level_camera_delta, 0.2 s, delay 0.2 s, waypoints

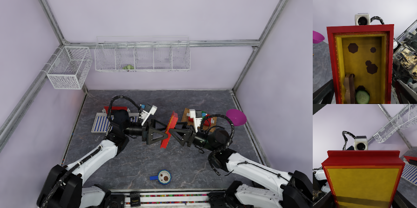R 71 572 343, -93 -21 31, 11 65 76, 78. L 41 583 333, 99 -2 -11, -10 -62 -78, 94. Camera 894, 1 77 64, 100 -1 0

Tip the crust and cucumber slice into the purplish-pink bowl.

R503492502503502504491 L500500500499500501499
